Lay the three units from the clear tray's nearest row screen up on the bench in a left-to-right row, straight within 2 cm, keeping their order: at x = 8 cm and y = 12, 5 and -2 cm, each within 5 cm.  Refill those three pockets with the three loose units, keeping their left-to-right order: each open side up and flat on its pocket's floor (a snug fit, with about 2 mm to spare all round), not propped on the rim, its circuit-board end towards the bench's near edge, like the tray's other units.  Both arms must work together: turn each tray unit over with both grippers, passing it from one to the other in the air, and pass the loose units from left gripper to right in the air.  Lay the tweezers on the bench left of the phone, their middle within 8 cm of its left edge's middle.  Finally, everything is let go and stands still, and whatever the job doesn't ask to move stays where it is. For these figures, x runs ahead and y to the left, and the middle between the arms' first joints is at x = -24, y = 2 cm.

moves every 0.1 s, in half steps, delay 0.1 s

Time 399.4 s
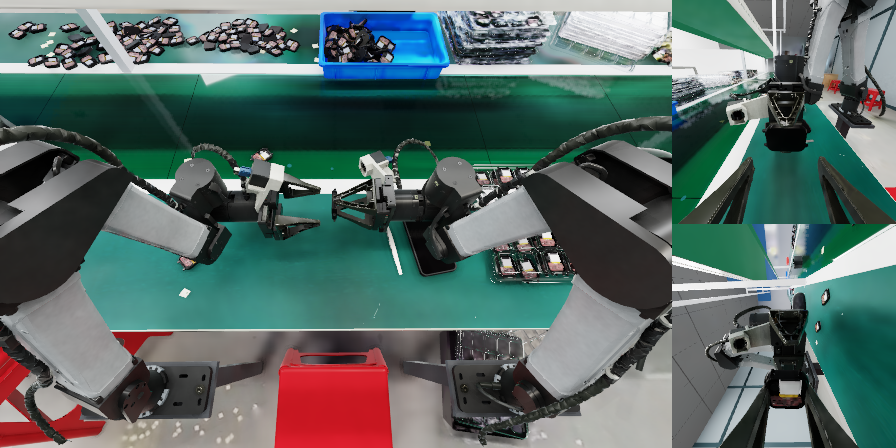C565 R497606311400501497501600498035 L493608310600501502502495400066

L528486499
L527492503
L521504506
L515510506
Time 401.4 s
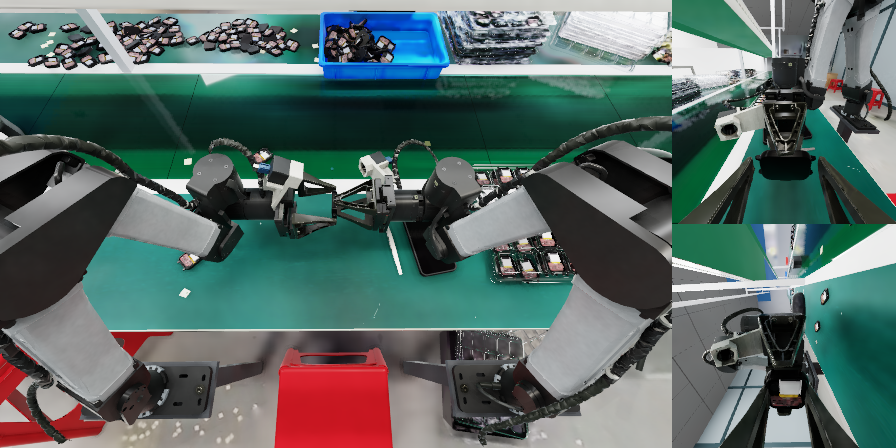C565 R497607311400501497501600497035 L500606310600502502502496400066

R500502500 L500500500500500500462
L500500500500500500460
L500500500500500500460
L500500500500500500460
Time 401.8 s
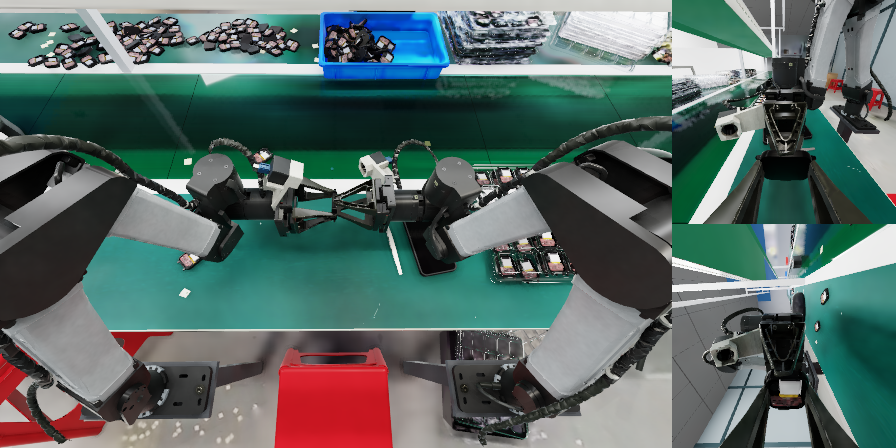C565 R497607311400501497501600497035 L500606310600502502502496400045

L500500500500500500460
R502502500500500500514
R502502500500500500514
R510502499500500500513
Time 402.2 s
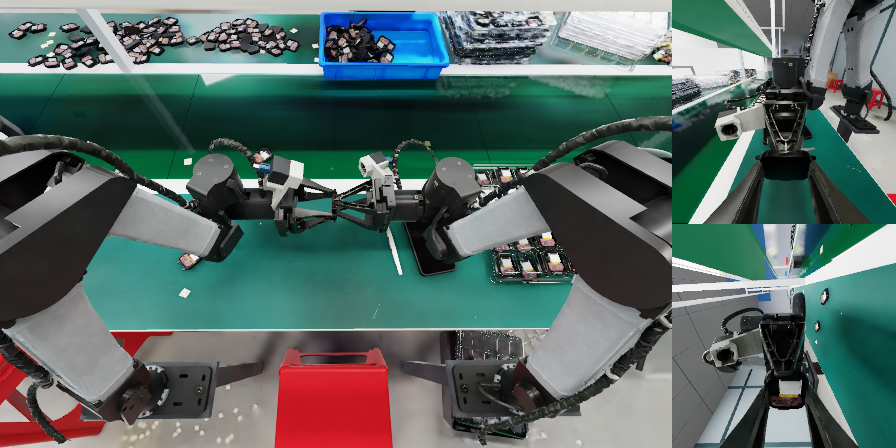C565 R497607311400501497501600497041 L500606310600502502502496400045

R518502500
R532502500
R544500501
R550498496504506496493 L500504500499500506490
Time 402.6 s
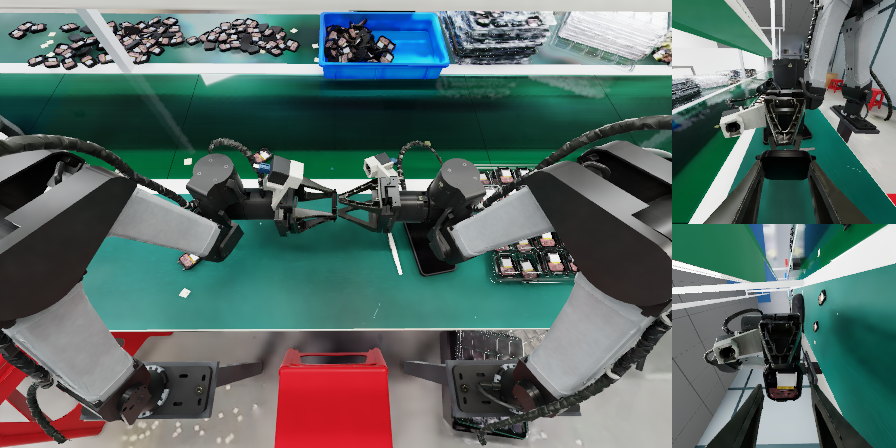C565 R500608312400501499501600496047 L500606310600502502502496400045

R553496490509512491493 L502508502499500512490
R561492487516524484495 L506512503501500522490
R571490490522532479500 L509506505503500530490
R580498495523538473500 L511508505507502540490
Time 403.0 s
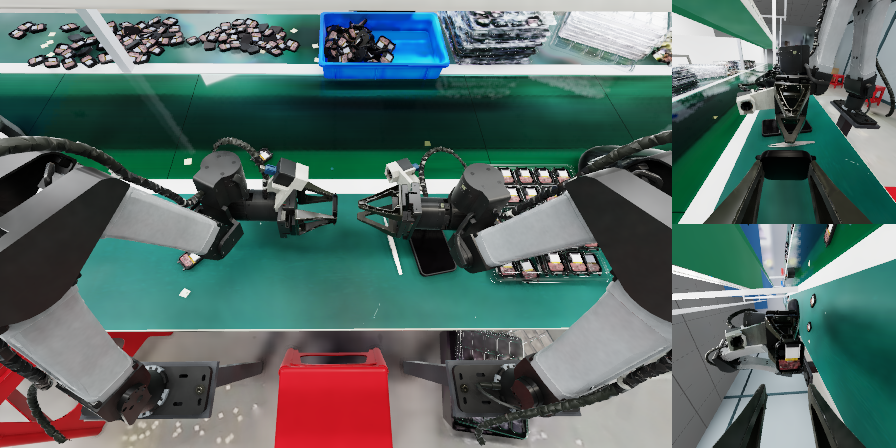C565 R509608310400506507506600498041 L501609311600509502502493400044

R582510499519542470500 L508522501504500548490
R584518498516542466500 L504540498498500555490
R588524496514542464500 L501552492494500557490
R592528495512540460500 L497552490493500559490
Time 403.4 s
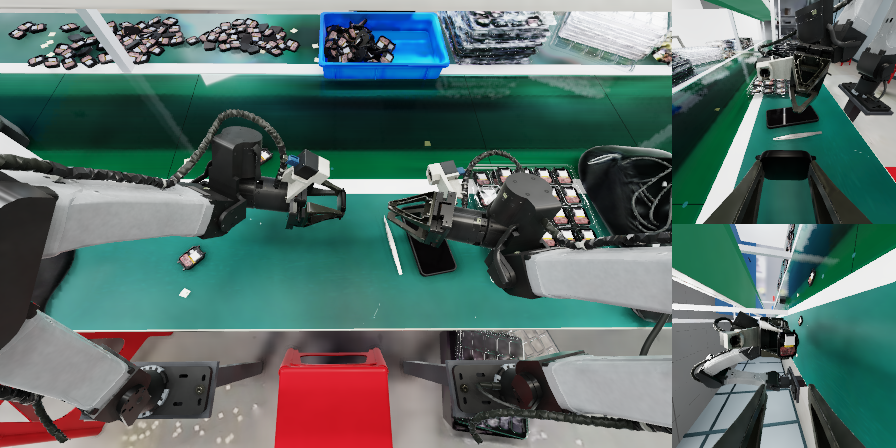C565 R523606309406516530519598506041 L504611313595530502503498400044

R594530491507536457500 L497544490495500559490
R593532487503532453500 L495540491497500559490
R593536483498530452500 L493540493497500559490
R592540477492528449500 L491546493495500559490
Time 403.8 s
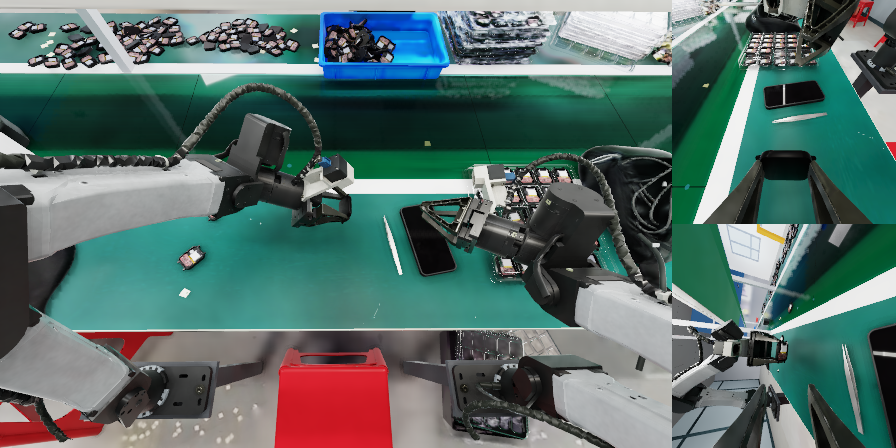C565 R539606310419529551538592509041 L506616314584554502503499400044

R592538475490524447500 L489552493493500559490
R592530477488520445500 L487556491491498561490
R594522479488516445500 L487552491493498559490
R564518479489508459500 L485538490493498545490
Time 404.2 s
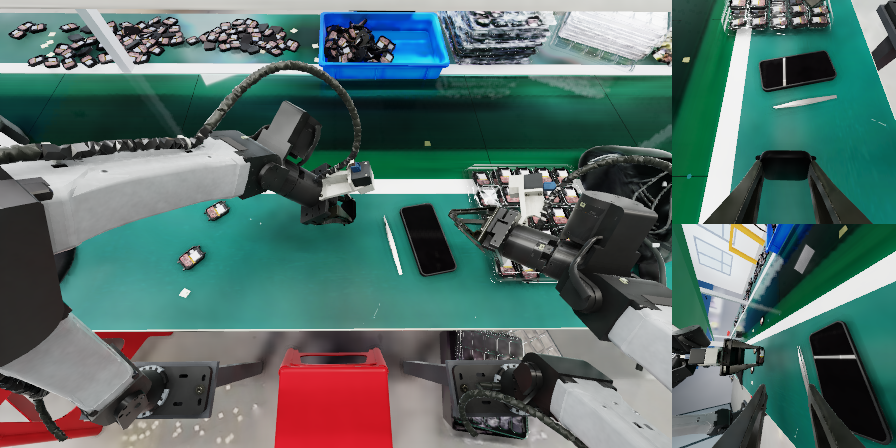C565 R554610308437548562560580499041 L507622314566575502503500400044

R564516475487504459500 L483534492495498543490
R569514474485502457500 L483534494493498547490
R558502481490502465500 L488524497496498537490
R564502481487500461500 L491526493495498541490
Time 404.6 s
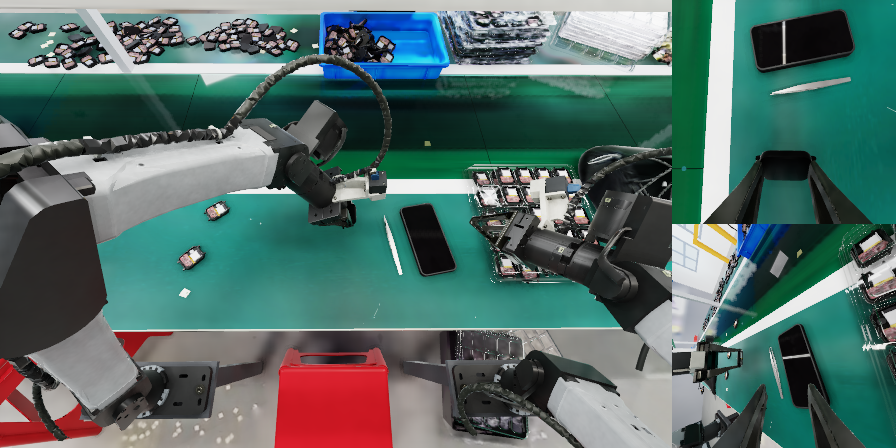C565 R565613306452562562574566490041 L507627315549587502503500400044

R570508476481498458500 L487530489493498545490
R558504479484496466500 L489524493494498537490
R564502481482494464500 L487526491495496541490
R569506474476492463500 L479528488493494547490
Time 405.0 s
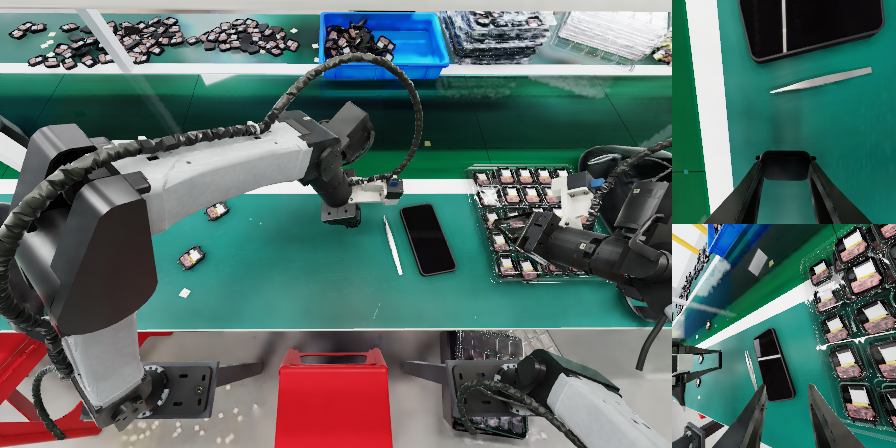C565 R576614305466574558584552485041 L509630316533594502501502400044

R556502477478492470500 L483520494494494537490
R564500477476490469500 L483522490494494537490
R567502474472486467500 L478522486493494541490
R556500477477488472500 L481518490494494533490
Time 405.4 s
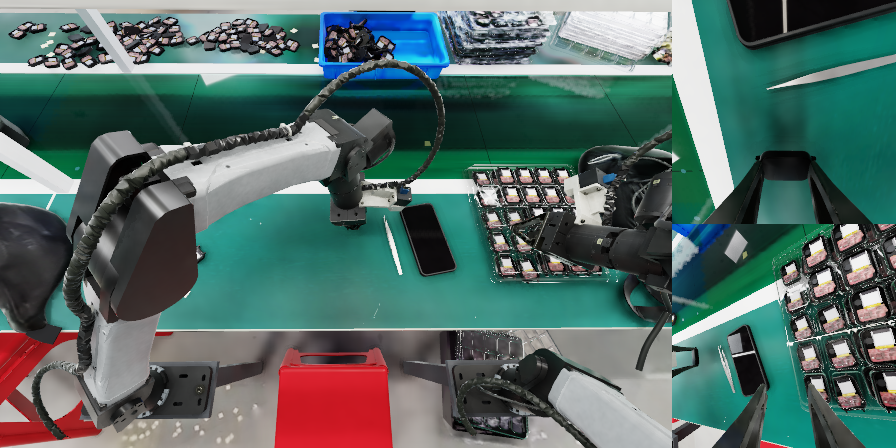C565 R586616304477584549591536482041 L509633316517599503501502400044

R564498475473486473500 L483518488493494531490
R567500470469482473500 L474514483492494531490
R558496475471484479500 L479508488493494525490
R561498473467480480500 L481506488494494517490
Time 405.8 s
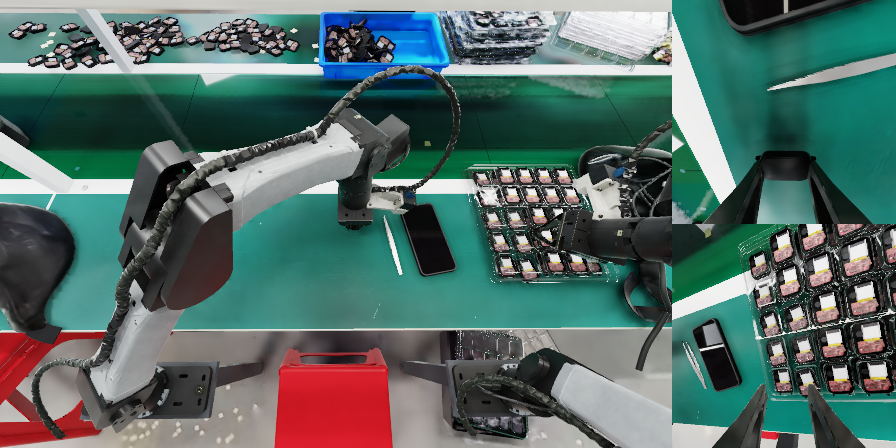C565 R595617302485591539596523482041 L510636317506600503501503400044

R565498468463476480500 L478504482493494513490
R551496472470480485500 L482502486493496509490
R557504469466480486500 L484502488495496507490
R558508465462478486500 L486502487495496507490
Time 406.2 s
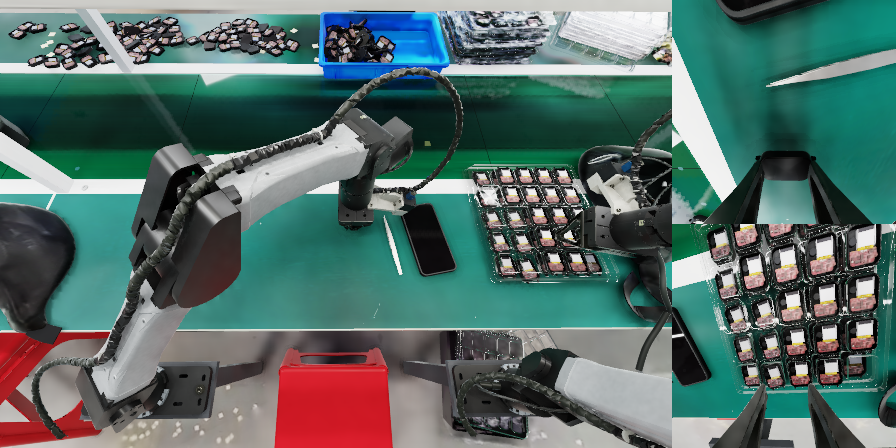C565 R607619301493597524599511487041 L509636317501600503502503400044

R549506472466482488500 L489502489494496505490
R543516471471484489500 L493500493
R531520470477486493500 L497500494
R531524474479488494500
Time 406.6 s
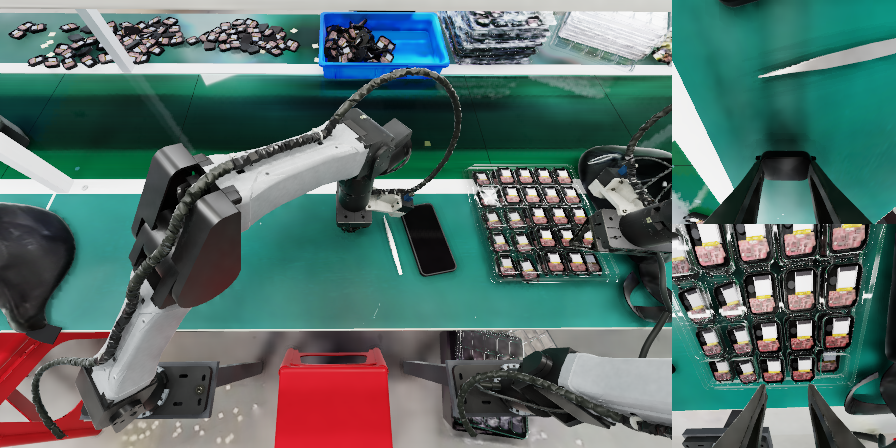C565 R616623299499600509600502494041 L507636316498600500503501400044

R530522478481490496500
R523510487487492495500
R515506492494492497500
R509504495496494498500
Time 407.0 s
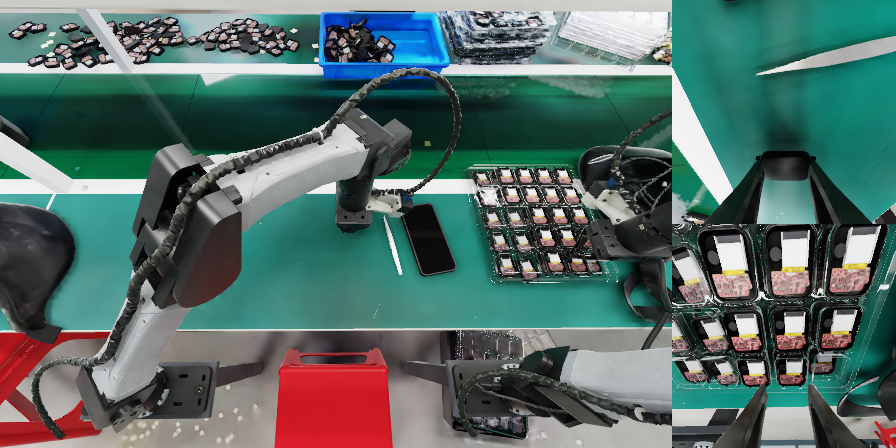C565 R620628296501600501600499498041 L507636315498600500504500400044

R505506493
R501512490494498503500
R499514488494498503500
R496516484494498505500
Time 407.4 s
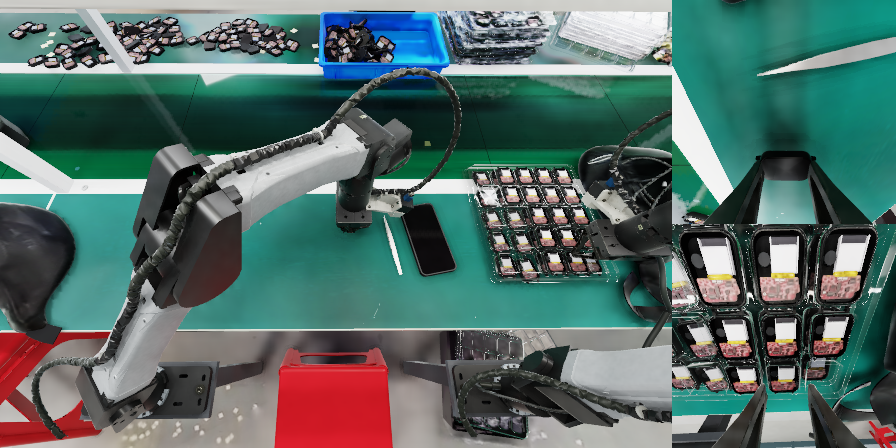C565 R622630297503600501600497499041 L507636315498600500504500400044

R494516483494498505500
R492510483494498505500
R490504485494498505500
R490502485493498505500
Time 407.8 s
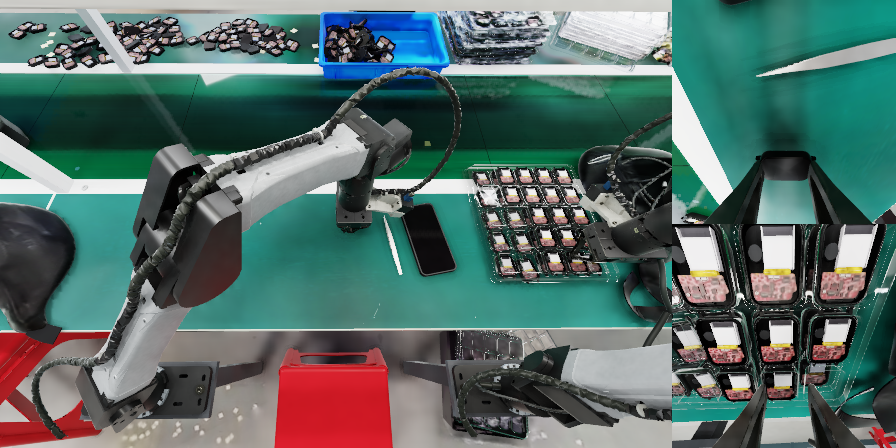C565 R623632297504600502600496500041 L507636315498600500504500400044

R488500485493500505500
R488500483493500507500
R490500485494500505500
R491498489494500505500
R493498493
